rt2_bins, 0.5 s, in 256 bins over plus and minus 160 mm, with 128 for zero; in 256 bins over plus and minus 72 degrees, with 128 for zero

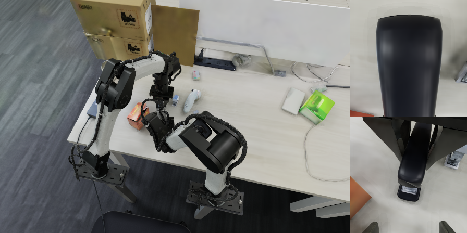R 269 47 38, 75 25 -61, 32 -95 0, 59. L 356 66 30, -18 -1 -98, 9 -100 -1, 26. Camera -165 -112 855, 49 11 -86, 21 -98 0

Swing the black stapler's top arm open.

0 138 131 127 129 125 116 97 128 128 128 128 128 128 189
